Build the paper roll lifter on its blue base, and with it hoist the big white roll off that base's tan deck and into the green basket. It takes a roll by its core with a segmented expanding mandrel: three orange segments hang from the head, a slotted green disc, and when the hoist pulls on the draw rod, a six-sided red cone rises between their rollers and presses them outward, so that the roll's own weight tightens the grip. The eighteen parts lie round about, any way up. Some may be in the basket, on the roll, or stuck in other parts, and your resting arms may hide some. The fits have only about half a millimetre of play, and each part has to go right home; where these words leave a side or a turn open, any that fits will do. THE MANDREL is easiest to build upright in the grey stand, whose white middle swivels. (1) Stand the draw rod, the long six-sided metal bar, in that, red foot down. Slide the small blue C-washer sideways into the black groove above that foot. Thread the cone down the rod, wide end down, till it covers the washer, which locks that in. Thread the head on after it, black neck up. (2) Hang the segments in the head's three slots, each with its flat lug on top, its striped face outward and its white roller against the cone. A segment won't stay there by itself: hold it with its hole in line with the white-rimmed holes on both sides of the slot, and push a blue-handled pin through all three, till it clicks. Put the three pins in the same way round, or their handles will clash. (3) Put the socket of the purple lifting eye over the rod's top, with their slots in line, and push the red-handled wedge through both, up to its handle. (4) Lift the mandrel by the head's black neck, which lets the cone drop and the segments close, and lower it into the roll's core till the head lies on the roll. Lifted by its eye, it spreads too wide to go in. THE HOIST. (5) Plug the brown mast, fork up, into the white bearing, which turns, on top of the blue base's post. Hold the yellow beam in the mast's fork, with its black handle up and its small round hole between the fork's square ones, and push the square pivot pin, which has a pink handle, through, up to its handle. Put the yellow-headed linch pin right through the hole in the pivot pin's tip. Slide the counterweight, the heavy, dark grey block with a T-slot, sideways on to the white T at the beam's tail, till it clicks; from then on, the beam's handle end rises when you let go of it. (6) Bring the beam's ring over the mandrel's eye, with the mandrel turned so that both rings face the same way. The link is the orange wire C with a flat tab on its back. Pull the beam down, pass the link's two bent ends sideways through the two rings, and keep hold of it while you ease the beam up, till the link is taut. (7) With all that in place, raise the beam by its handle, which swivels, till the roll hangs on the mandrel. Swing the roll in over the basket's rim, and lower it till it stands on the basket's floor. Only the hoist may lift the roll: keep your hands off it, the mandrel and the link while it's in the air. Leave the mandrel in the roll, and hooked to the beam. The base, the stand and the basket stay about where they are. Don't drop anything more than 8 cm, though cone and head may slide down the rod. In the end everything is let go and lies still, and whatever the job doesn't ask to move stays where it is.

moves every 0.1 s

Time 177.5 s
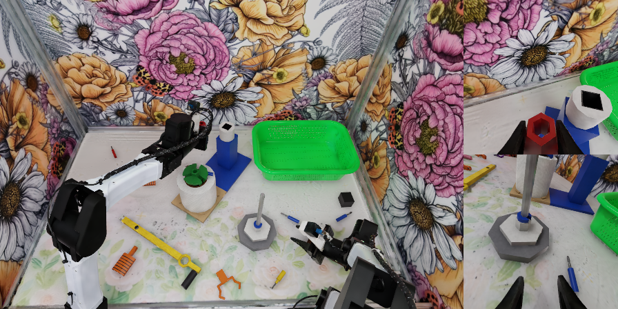C550 R553704340425536555550477583036 L482665413529536589595499470031

L501474454498494502490
L497480459498494502490
L497482460499494502490
L498481459500495502490
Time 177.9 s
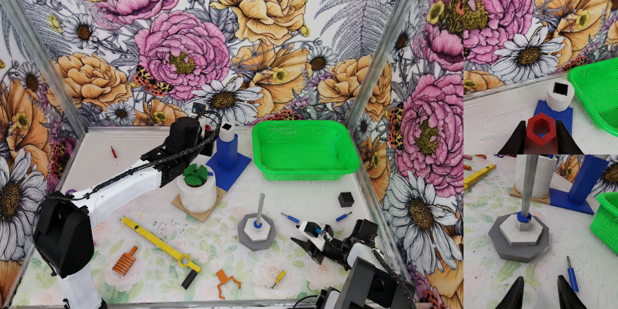C550 R553704340425536555550477583036 L486658402527537589596500471031

L499480458500495502490
L501479458501495501490
L502480458501495501490
L502483460501494501490
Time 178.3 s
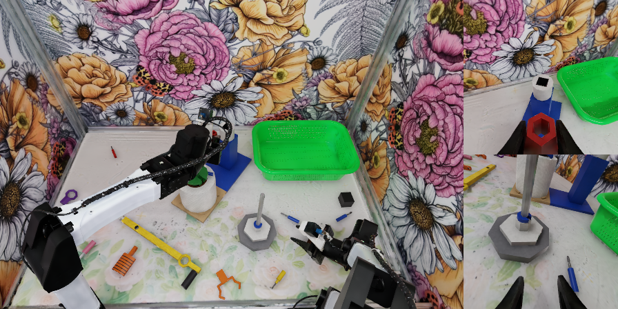C550 R553704340425536555550477583036 L492652390526536590596501472031

L505483463502495500490
L507481466503495499490
L509477468504495497490
L504477476504495497490
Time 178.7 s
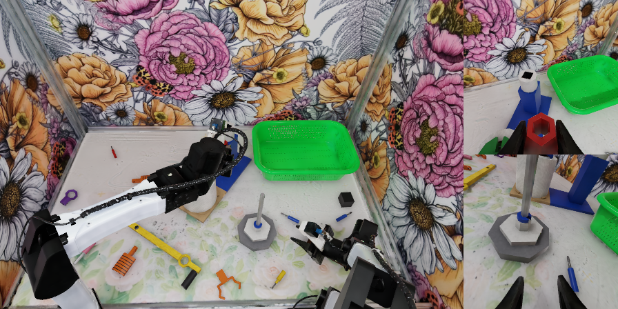C550 R553704340425536555550477583036 L500649377526534590596502472031

L508477477505496496490
L512480477505496497490
L519485474504497497490
L516488479503497497490
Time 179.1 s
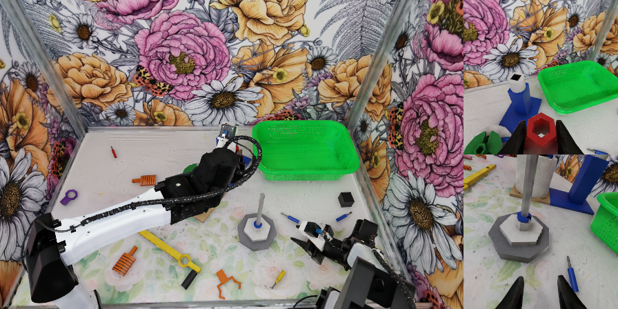C550 R553704340425536555550477583036 L508643368528529591596499471031

L517495481503497498490
L518501481502497498490
L524500477503498498490
L520497481503499497490
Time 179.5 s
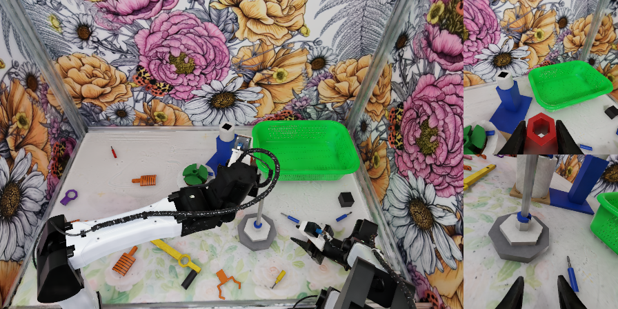C550 R553704340425536555550477583036 L517644360530528591595499469031

L519493481503499494490
L519491481504499492490
L521490480504500491490
L517502482502501495490
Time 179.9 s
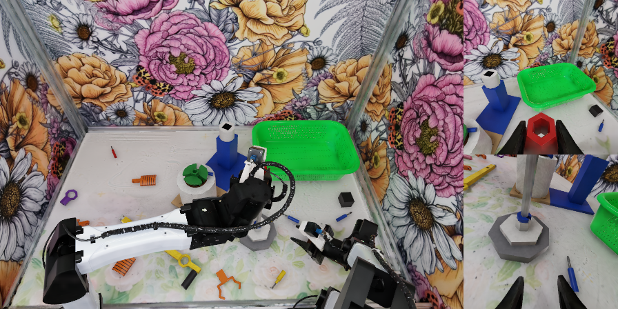C550 R553704340425536555550477583036 L525644352535524591594495465031

L509512490
L501517496500498500490
L499522498500498502490
L499524497500499504490
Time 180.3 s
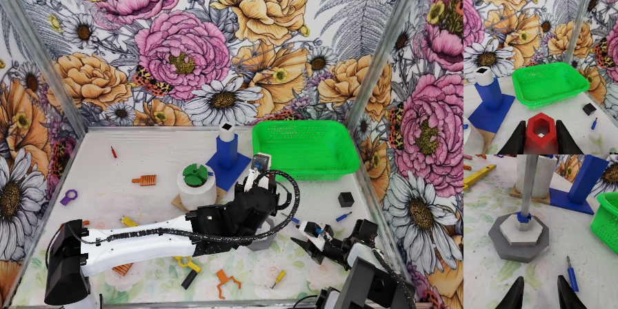C550 R553704340425536555550477583036 L528645350536523591593493465031

L499522497500499504490
L498519499500499504490
L496518500500498504490
L495518501499498504490
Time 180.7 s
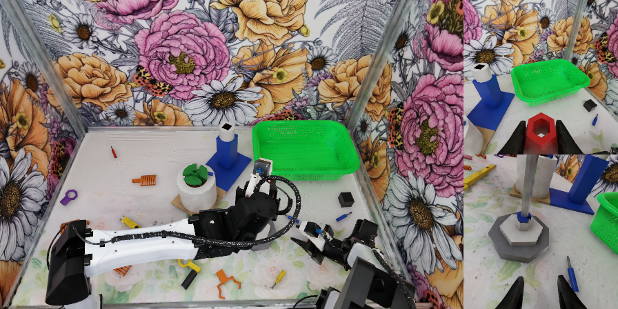C550 R553704340425536555550477583036 L528649349536524590593494464031

L495520501499498505490
L495521501499498505490
L495519501499498505490
L495517501500498505490
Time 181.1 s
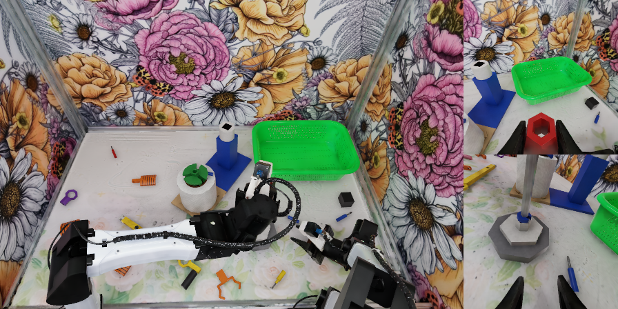C550 R553704340425536555550477583036 L528651349536525590593496464031

L495513501500498504490
L495512501500499504490
L495512501500499504490
L495512501500499504490
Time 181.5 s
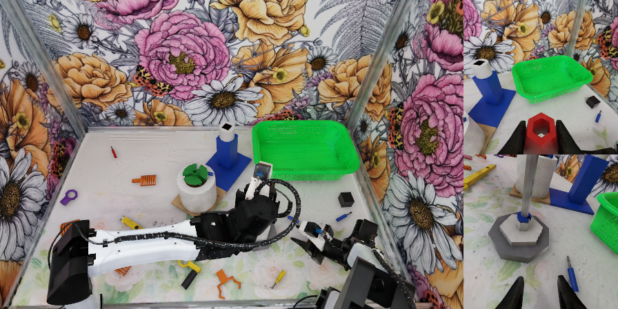C550 R553704340425536555550477583036 L528653349535526590593497464031

L495509501500499503490
L497503501
L498500501
L498499501
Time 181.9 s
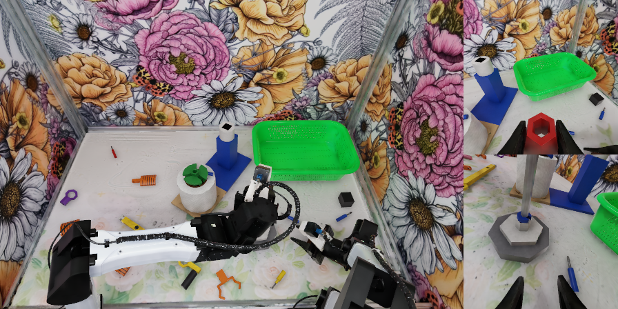C550 R553704340425536555550477583036 L527655349534527590594498465031

L499499501
hold
L499498500
L499498501
L499498501
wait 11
L499501501
L499504502500499499490
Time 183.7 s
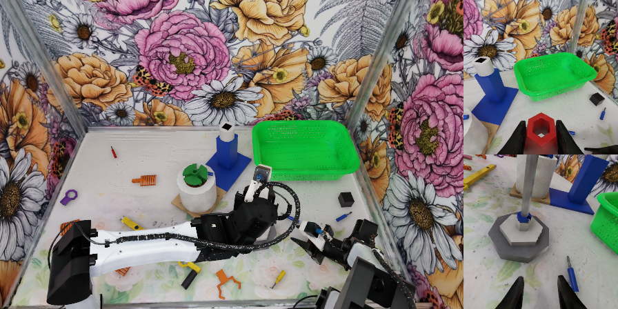C550 R553704340425536555550477583036 L527655349534527590594499465031

L499504502
L499504501
L499503501
L499504501
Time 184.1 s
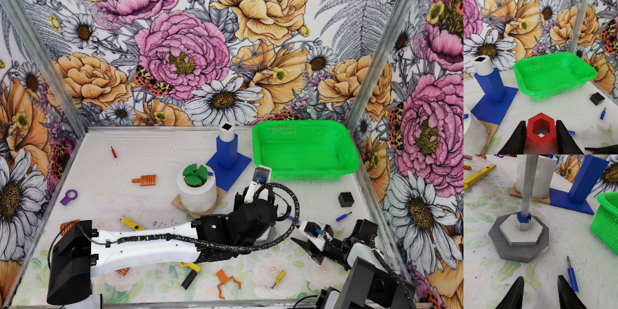C550 R553704340425536555550477583036 L527656349534526590594499465031

L499504501
L499505501
L499505501499499501490
L499504501
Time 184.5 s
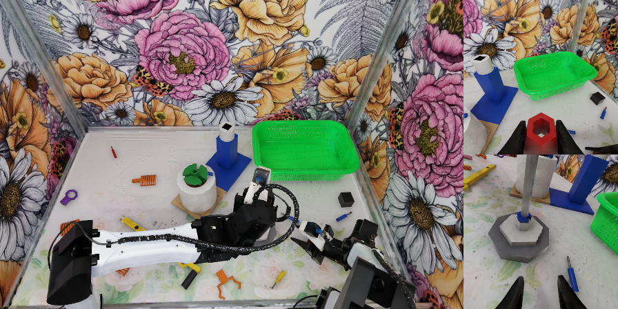C550 R553704340425536555550477583036 L527657349534526590594499465031

L499503501
L499503501
L499503501
L499503501
L500503501
L500502501
hold
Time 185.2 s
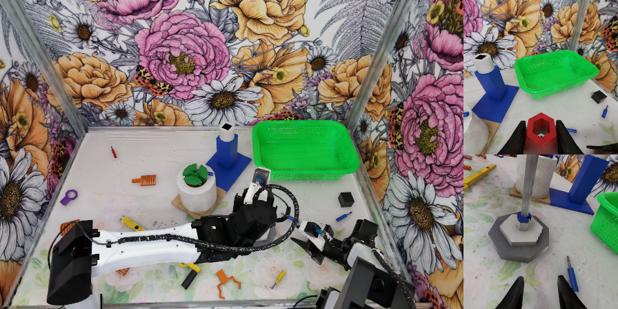C550 R553704340425536555550477583036 L527658349533527590594500465031

hold
hold
hold
hold
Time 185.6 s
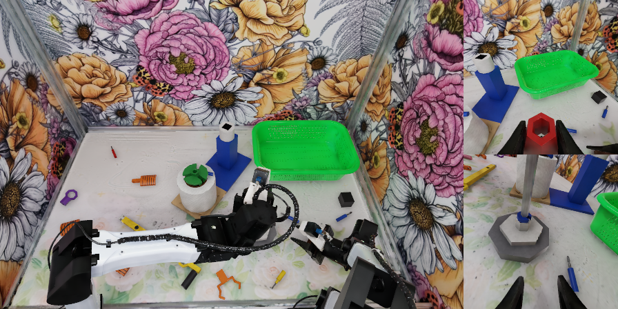C550 R553704340425536555550477583036 L526657349533527590594499466031

hold
hold
hold
hold
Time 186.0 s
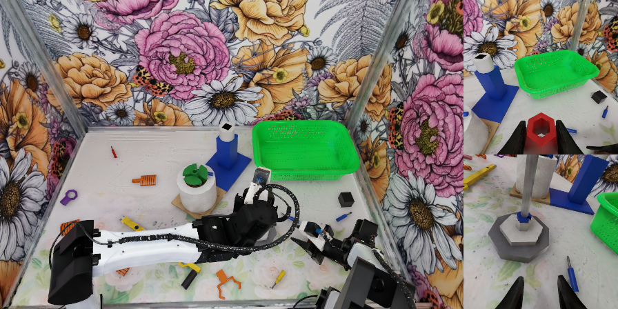C550 R553704340425536555550477583036 L527658349533527590594499466031

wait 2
L500500500500500499490
L501501500500500498490
L501502500
L501503500
L501504500
L501505500
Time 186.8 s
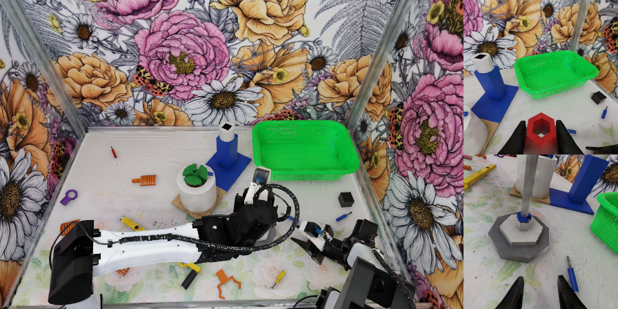C550 R553704340425536555550477583036 L527658349533527590594499466031

L501507500
L501509500
L500512500
L499515500
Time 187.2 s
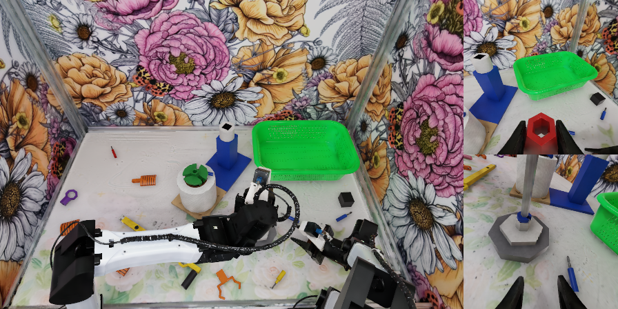C550 R553704340425536555550477583036 L527658349533526590594498466031

L498514499
L498512499
L499509499
L499508499
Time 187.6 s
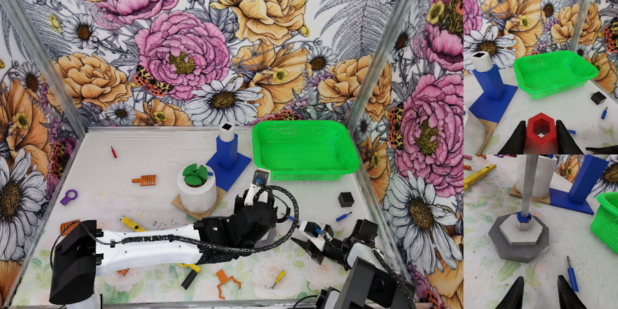C550 R553704340425536555550477583036 L527659349533527590594498466031

L499509499
L499509499
L499507499
L500503500
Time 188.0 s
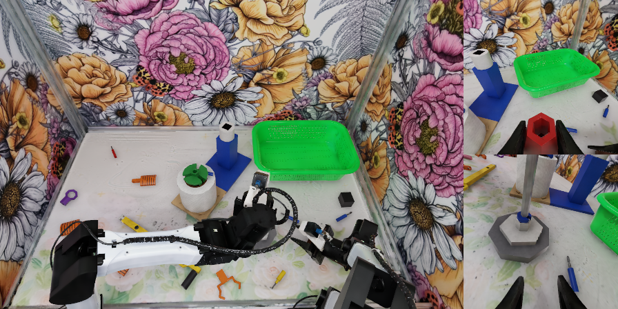C550 R553704340425536555550477583036 L527661349533527590594498466031

hold
hold
hold
L500502500
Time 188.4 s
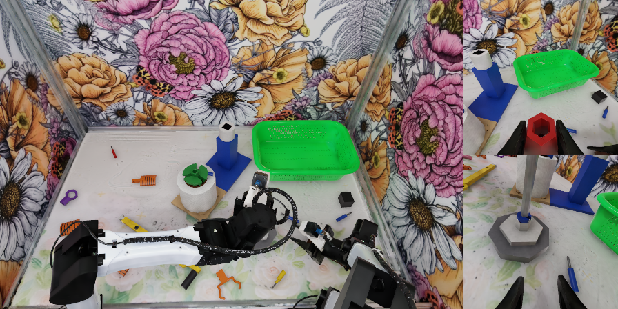C550 R553704340425536555550477583036 L527661349533527590594498466031

L501503500
L501505500
L501506500
L501507500
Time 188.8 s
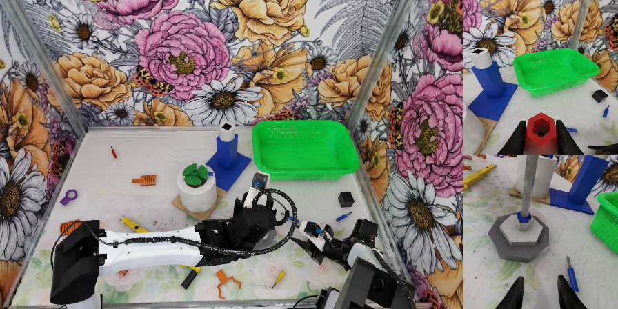C550 R553704340425536555550477583036 L527662349533527590594498466031

L501506500
L501507500
L500507500500501501490
L500505500
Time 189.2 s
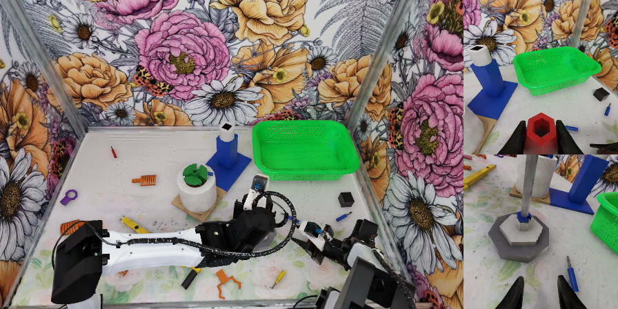C550 R553704340425536555550477583036 L527665349533527590594498466031

L501503500
hold
hold
hold
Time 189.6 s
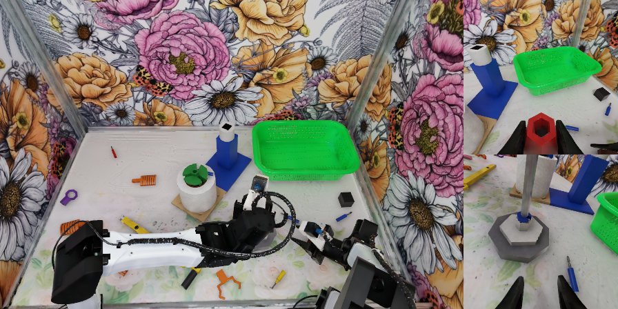C550 R553704340425536555550477583036 L527665349533527590594498466031

hold
L501500499500501501514
L501500499500501501512
L501500499500501501511
hold
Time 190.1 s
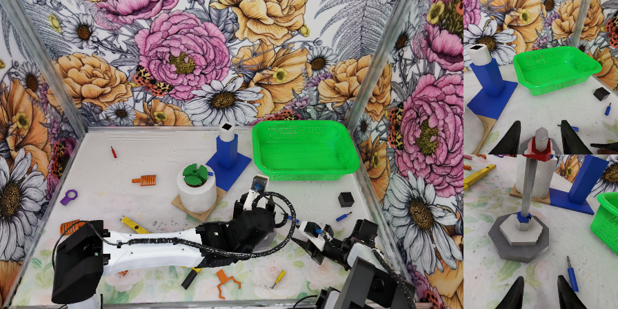C550 R553704340425536555550477583036 L527665349533527590594498466042

hold
hold
hold
hold
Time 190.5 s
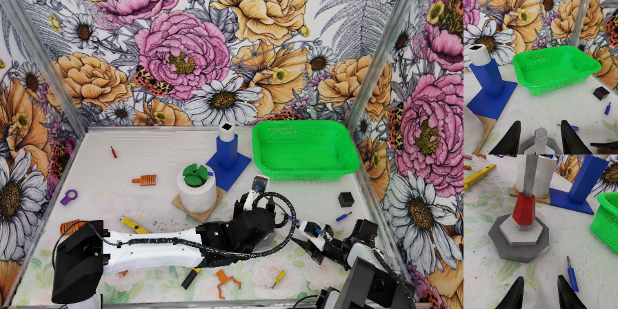C550 R553704340425536555550477583036 L527665349534527590594499465042

hold
hold
R501501507492500498510 L495501500499498501500
R503502513483500496510 L490501501499496502500
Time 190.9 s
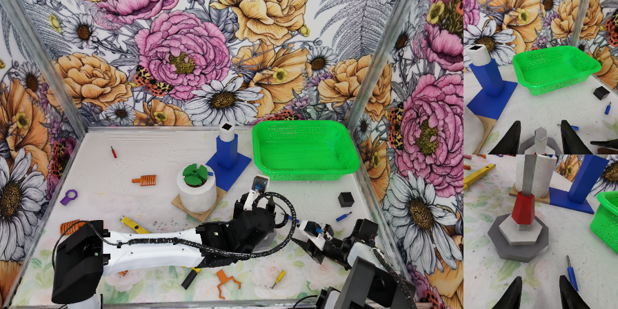C550 R553704341425538554550478584042 L527665349533528590594499465042

R501496525480499494505 L489500493499497502500
R497491532479498493500 L489496485
R493489533479497493500 L489493479500498500500
R489488532481498493500 L488488477
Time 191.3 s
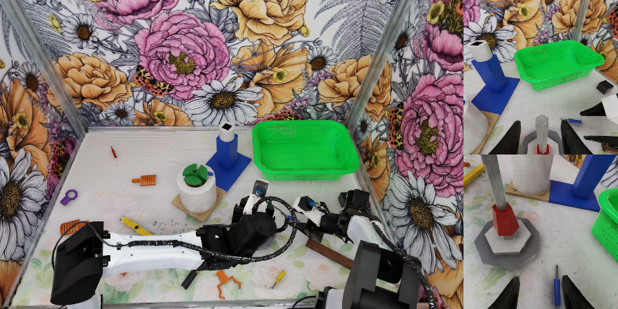C550 R551698352425550542542487590045 L526668346532530590594503465042

R486488529483499494500 L486482477501499496500
R482488526485499494500 L483478481501498495500
R488492518488501495500 L484481487501498495500
R486492519490501495500 L483482489501498495500
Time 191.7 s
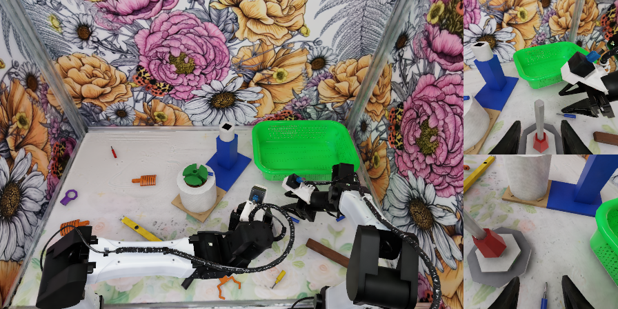C550 R545693361426558534538494592045 L524664341534529589593501464042

R482490519491500495500 L480485489501498495500
R475486525491499494500 L478483487501498494500
R481489520493500495500 L482482489501498493500
R480490517494501495500 L479484490501498493500
